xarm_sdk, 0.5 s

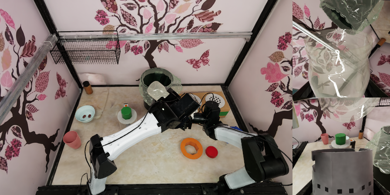R 320 -85 220, 22 97 -9, 97 -22 -2, 76. L 336 -8 372, 94 21 -27, -34 71 -62, 74. Camera -132 62 905, 65 0 -76, -2 -100 -1
right.set_servo_cartesian([320.0, -85.4, 219.7, -166.7, -84.4, 63.9])
right.set_gripper_position(708)
left.set_servo_cartesian([336.2, -8.2, 371.6, -113.9, 47.4, -95.3])
left.set_gripper_position(689)

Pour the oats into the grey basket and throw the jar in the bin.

right.set_servo_cartesian([308.4, -71.9, 214.0, -171.5, -85.3, 69.2])
right.set_gripper_position(324)
left.set_servo_cartesian([334.7, 0.5, 382.8, -106.4, -8.4, -75.4])
left.set_gripper_position(307)
